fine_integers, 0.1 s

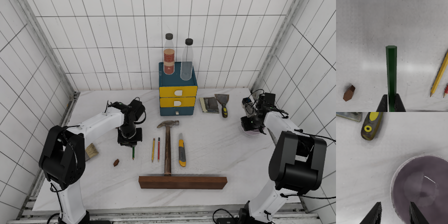R 422 -412 90, 49 -5 -87, 15 -98 14, 36. L 328 140 68, 1 -1 -100, 8 -100 1, 7. Camera -93 -14 805, 64 -1 -77, -2 -100 0
42190,-41151,8954,29332,2838,7615,3621,32847,13950,6839,31267,1269,204,734

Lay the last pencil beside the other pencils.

42181,-41140,8944,29335,2834,7605,3636,33685,8472,4236,31332,-193,-6,0
